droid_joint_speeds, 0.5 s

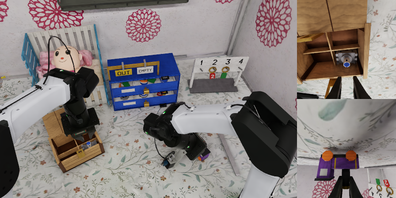R joints 40 100 58 -65 37 -66, 239 -236 59, 22 -61 -76, 93 36 -2, 13. L joints -28 110 91 -72 1 -43, 309 130 102, -2 0 -100, 25 -97 -1, 21. Camera -119 2 745, 65 -12 -76, -18 -98 0

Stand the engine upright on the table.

[0.00, -0.01, 0.00, 0.00, 0.00, 0.00, 1.00, 0.00, 0.00, 0.00, 0.00, 0.00, 0.00, 0.77]
